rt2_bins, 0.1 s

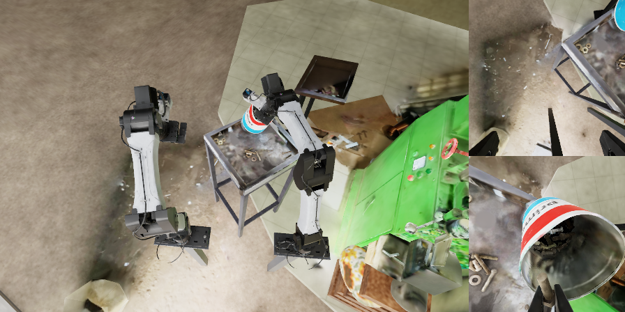R 471 -50 195, 47 17 -87, 77 -55 31, 11. L 268 271 302, 47 -1 -88, -1 -100 1, 95. Camera -191 20 988, 50 3 -87, 8 -100 1

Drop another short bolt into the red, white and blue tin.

0 132 128 127 128 129 129 232 128 128 128 128 128 128 0
